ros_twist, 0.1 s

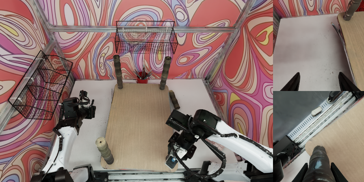R 61 -111 236, -24 25 -94, 67 74 3, 40. L 342 326 190, 77 -8 -63, -10 -99 0, 65. Camera -112 61 894, 63 -2 -78, -2 -100 1

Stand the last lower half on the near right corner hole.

right_twist: {linear: {x: -0.002, y: -0.008, z: -0.003}, angular: {x: 0.00, y: 0.00, z: 0.00}}
right_gripper: {position: 0.034}
left_twist: {linear: {x: 0.000, y: 0.000, z: 0.000}, angular: {x: 0.00, y: 0.00, z: 0.00}}
left_gripper: {position: 0.066}
